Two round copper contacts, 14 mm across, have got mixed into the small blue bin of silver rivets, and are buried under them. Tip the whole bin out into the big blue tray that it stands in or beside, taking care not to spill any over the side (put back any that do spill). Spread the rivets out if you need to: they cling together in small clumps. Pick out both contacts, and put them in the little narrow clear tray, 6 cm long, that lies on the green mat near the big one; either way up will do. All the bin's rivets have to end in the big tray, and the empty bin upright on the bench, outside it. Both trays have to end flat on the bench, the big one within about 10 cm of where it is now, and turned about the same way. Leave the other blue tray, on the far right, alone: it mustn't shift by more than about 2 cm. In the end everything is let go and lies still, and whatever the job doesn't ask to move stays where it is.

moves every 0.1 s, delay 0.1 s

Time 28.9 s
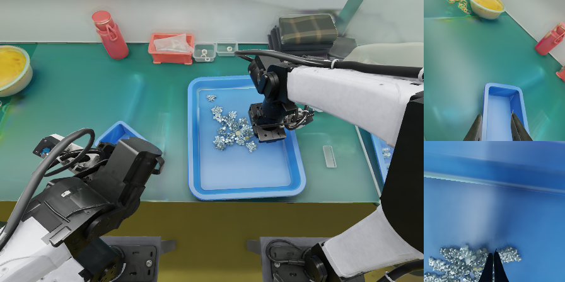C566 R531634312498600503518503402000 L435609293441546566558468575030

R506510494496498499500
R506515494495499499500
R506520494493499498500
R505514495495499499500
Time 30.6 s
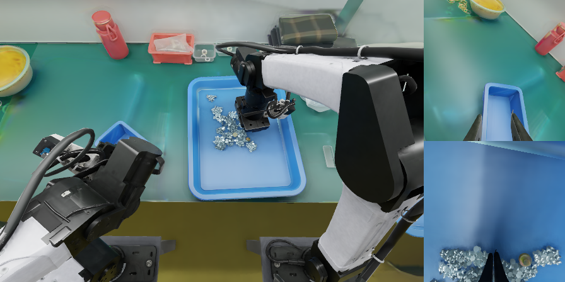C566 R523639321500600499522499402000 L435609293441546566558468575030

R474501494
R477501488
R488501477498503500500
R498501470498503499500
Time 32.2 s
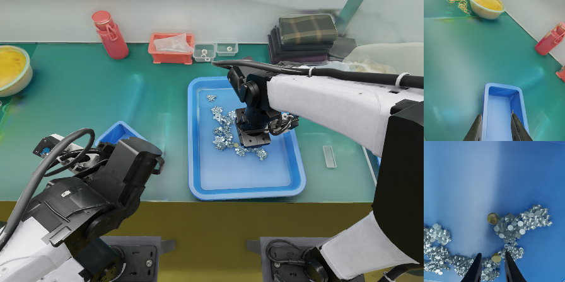C566 R522635308498600503519504402024 L435609293441546566558468575030

R496492509502506501500
R498496506500506501500
R498498505499506500500
R499499503499505500500
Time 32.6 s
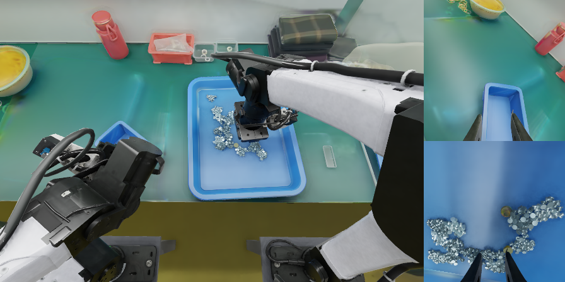C566 R520632312496600507516507402024 L435609293441546566558468575030

R500499501499504500500
R501500499499503500500
R501500499499503500500
R501500499499503500500
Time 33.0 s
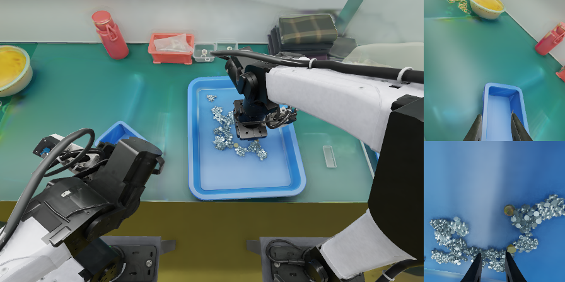C566 R520632313496600507514507401024 L435609293441546566558468575030

R503500499499498499500
R505500499499493499500
R507500499500485498500
R509500499500479498500
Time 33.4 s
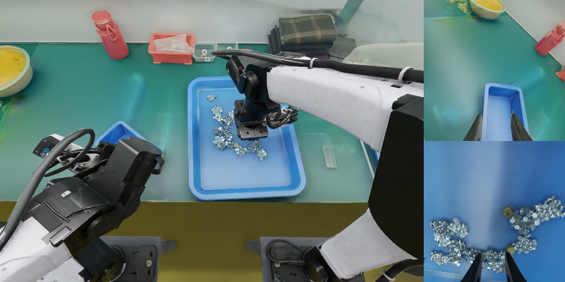C566 R520632313496600506514507401024 L435609293441546566558468575030

R510500497500474497500
R511500496501472497500
R511500495501471497500
R513500493500470497500
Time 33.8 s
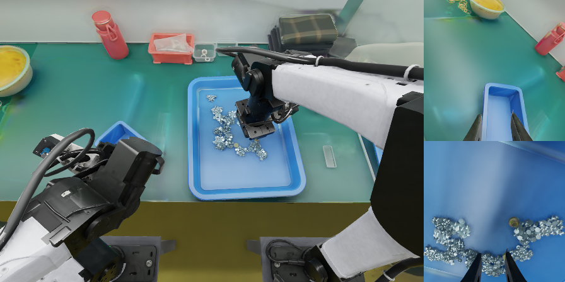C566 R523632314497600506537507407024 L435609293441546566558468575030

R513499492500470497500
R512498493501470497500
R512498493502470498505
R512496493502469498505
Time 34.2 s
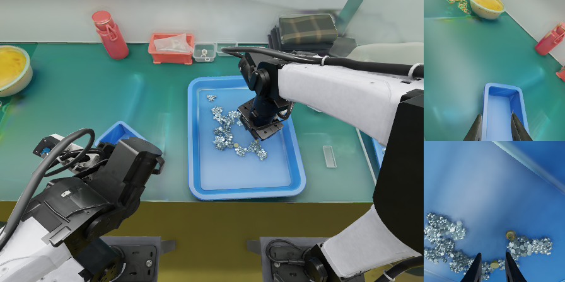C566 R527633313498600505560505420025 L435609293441546566558468575030

R512495493502470498500
R511495494502469498500
R509496494502473498500
R508497494502477499500
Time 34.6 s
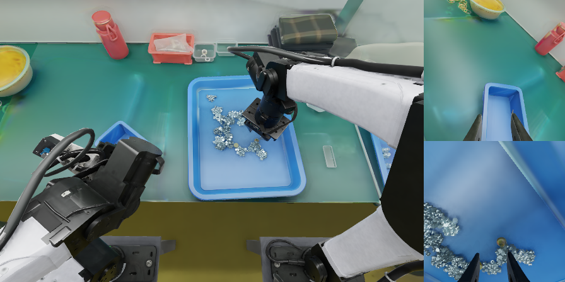C566 R531633312498600505577504436028 L435609293441546566558468575030

R505496494502484499500
R503496495502490500500
R501496496502494500500
R501496496502496500500
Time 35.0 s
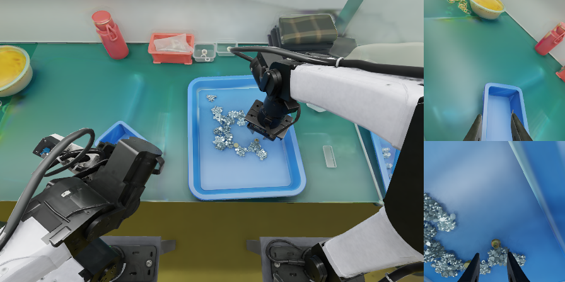C566 R533633312499600505587503450028 L435609293441546566558468575030

R501502496500497500500
R501507496498498499500
R501511497497498499500
R501511497497499499500
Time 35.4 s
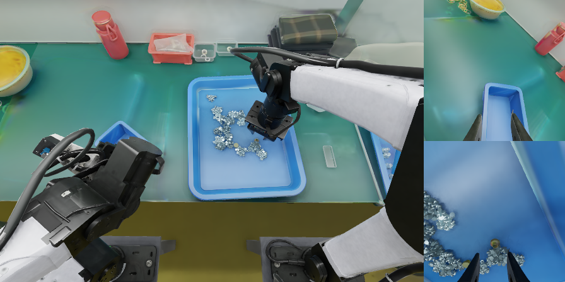C566 R533633311499600504587503452028 L435609293441546566558468575030

R501513497496499499500
R501513498496499499500
R500514498496499499500
R500514499496499499500
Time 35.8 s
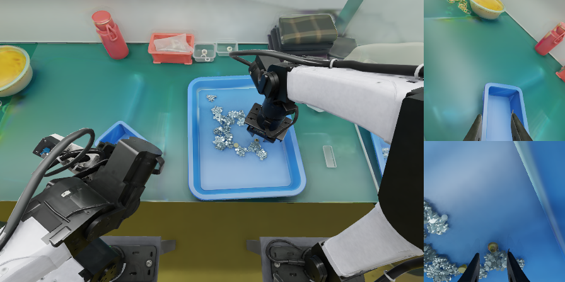C566 R533636310500600501588501452028 L435609293441546566558468575030

R500513501497499499500
R499509502
R499505503
R499502503
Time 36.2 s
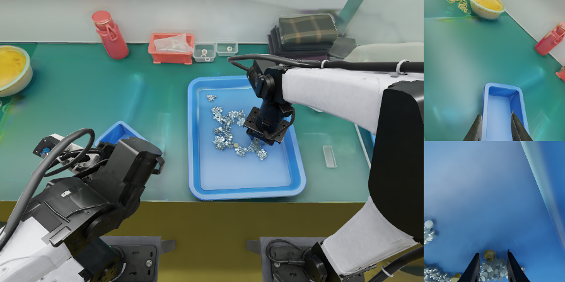C566 R533639309501600497588498452028 L435609293441546566558468575031

R499502503
R499502503
R499502503
R499501502
R499500502
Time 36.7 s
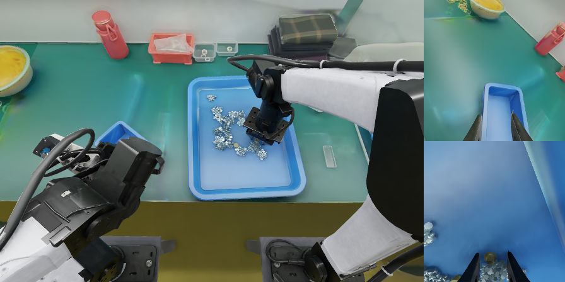C566 R533639310501600497588498452028 L435609293441546566558468575031

hold
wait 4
R500502500
R500504500
R500504499
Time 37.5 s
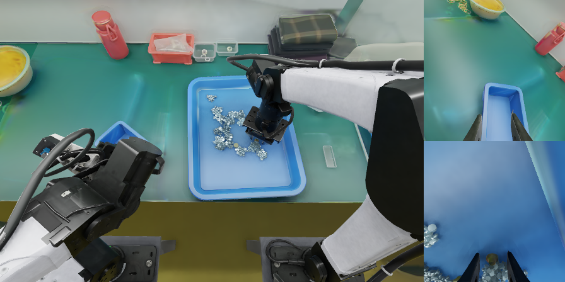C566 R533639311501600498588498453028 L435609293441546566558468575031

R500503499
R500503498499500500471
R500503499499500500471
R500503498499500500488
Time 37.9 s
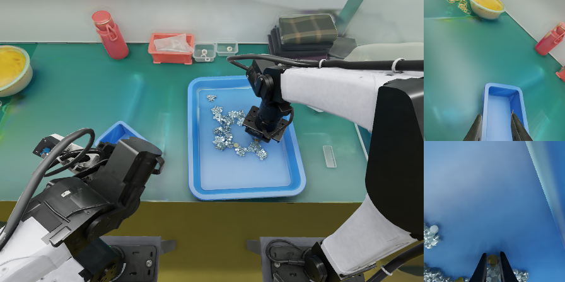C566 R533639311501600499588499453013 L435609293441546566558468575031

R501503497499500500488
R501503497499500500488
R501495497501500501490
R501487498504500501490
R500480498506500502490
R500474498508500503490
R500477498507500502490
R501484497504500502490
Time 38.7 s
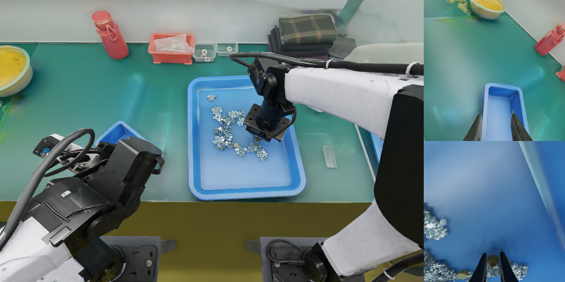C566 R533636311499600503588502453013 L435609293441546566558468575031

R501492496
R501493495
R501493495
R501493495
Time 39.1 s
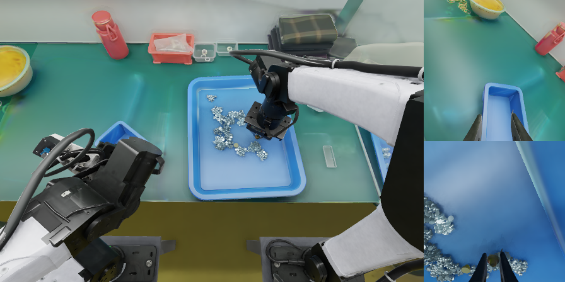C566 R533635312499600504588503453013 L435609293441546566558468575031

R501494497
R501495498
R501498498
R501500498
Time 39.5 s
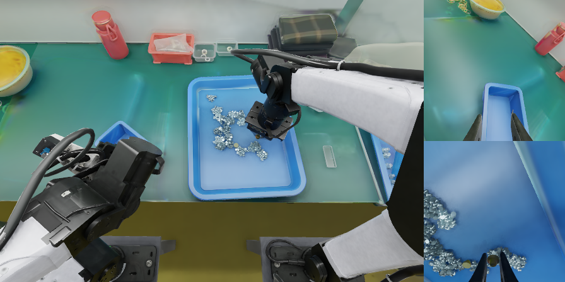C566 R533633311498600506588505453013 L435609293441546566558468575031

hold
hold
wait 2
R507489499502504500490
R513478498503508501490
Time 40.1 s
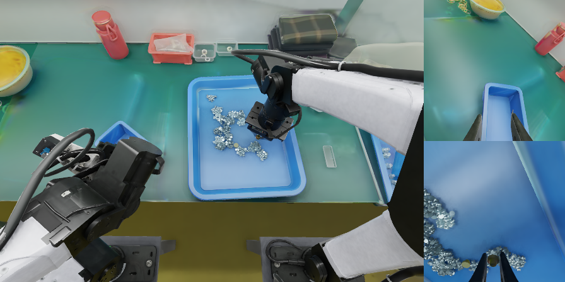C566 R533633311498600506588505453013 L435609293441546566558468575031

R524475497503516501490
R530479496502522501490
R534491494500526501490
R535499492498528501490
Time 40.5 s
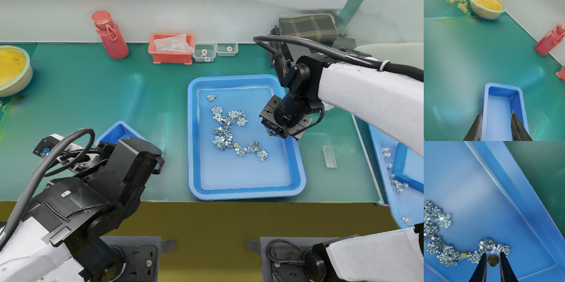C566 R541625310497600510580508440013 L435609293441546566558468575031

R535503492498529501490
R535503492498529501490
R534502492499529501490
R534501492499529501490
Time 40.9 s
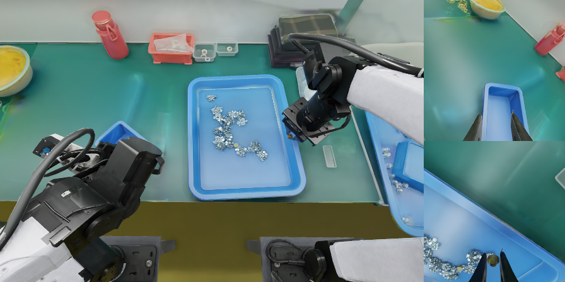C566 R553625307499600508559507420013 L435609293441546566558468575031

R534502492499529501490
R535502492498529501490
R535503492498529501490
R534502492498528501490
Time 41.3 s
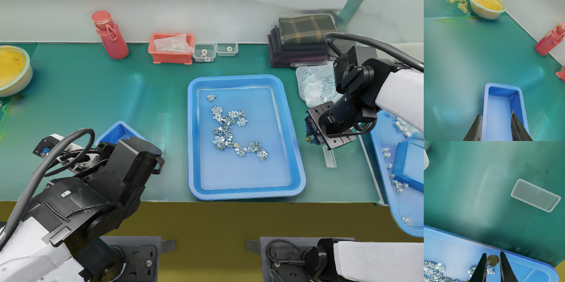C566 R565625305500600508533507406013 L435609293441546566558468575031

R532509492498525501490
R528513493497521501490
R522517493496516501490
R517517497497513501490
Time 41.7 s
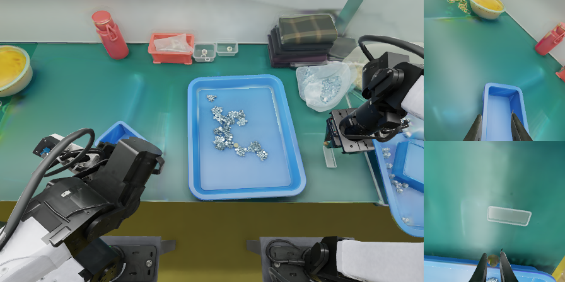C566 R575626303501600506509506401013 L435609293441546566558468575031

R512520497496508501490
R508520498496505501490
R506519499496503501490
R505518498496503501490
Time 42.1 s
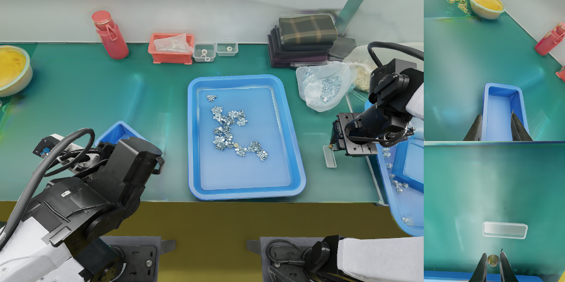C566 R579630302501600505501505400013 L435609293441546566558468575031

R504516499497502501490
R504516498497502501490
R504517499497501501490
R503516498497501501490
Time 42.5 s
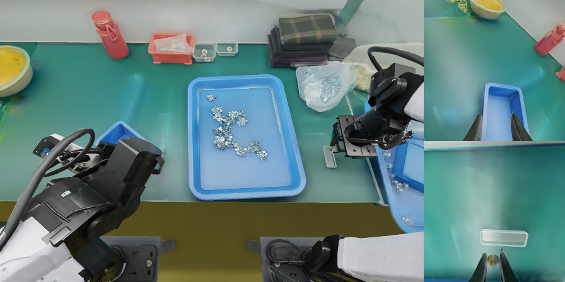C566 R581632302501600504499504400013 L435609293441546566558468575031

R501513499497500501490
R500510499
R500509500
R500509500
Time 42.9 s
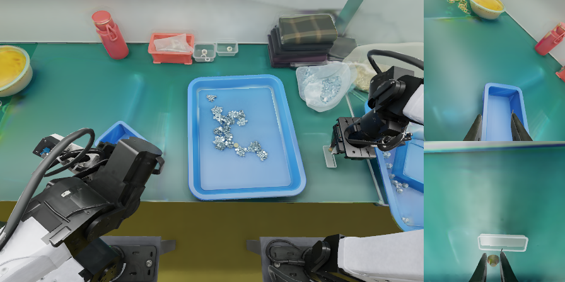C566 R581633301500600504499504400013 L435609293441546566558468575031

R500509500
R500507500
R501503500
hold
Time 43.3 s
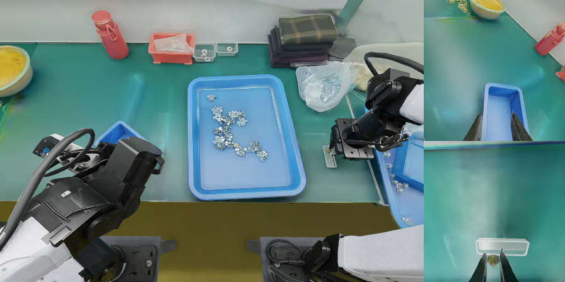C566 R581635301499600502499502400013 L435609293441546566558468575031

hold
hold
R501506503498499500490
R502511505496498501490
R502509505497499500490
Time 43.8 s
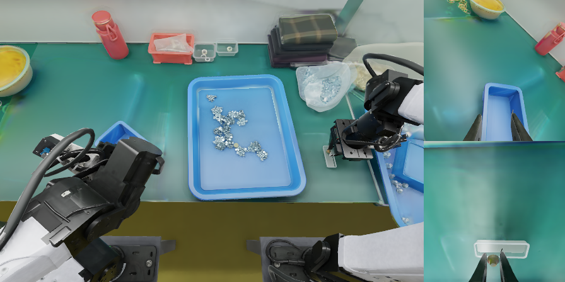C566 R581636301499600501499501400013 L435609293441546566558468575031

R503501507
R503501507
R503501507
R503501507501500499514
R503501507501500499508
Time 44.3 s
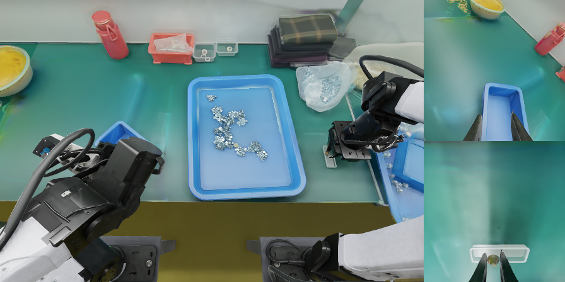C566 R581638300498600497500497400013 L435609293441546566558468575031

R502501507500500499505
R502497504
R502497504
R502497503
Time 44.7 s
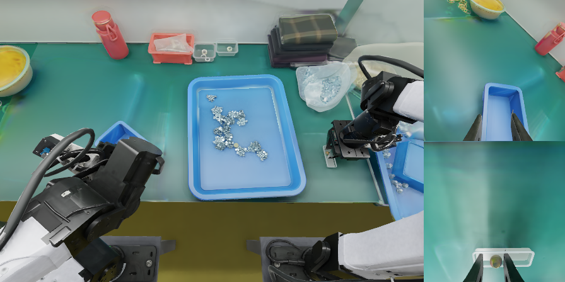C566 R581639302498600497500497400021 L435609293441546566558468575031

R501498501
R499486500504499498500
R498474500507499497500
R483461501508492497500
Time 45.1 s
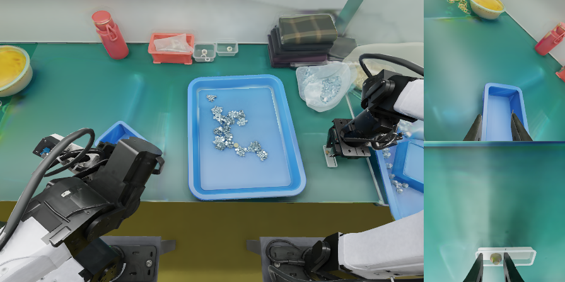C566 R582639302498600498500498400021 L435609293441546566558468575031

R467454501506486498500
R456467503504481499500
R456479506505480499500
R466489502503484499500
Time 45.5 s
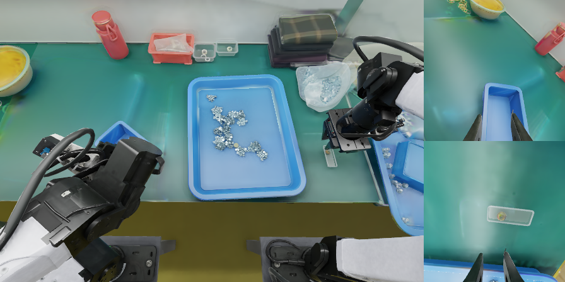C566 R572627304500600504514504401021 L435609293441546566558468575031

R466493499502483500500
R462496498502482500500
R466497497501484500500
R465498495501483500500
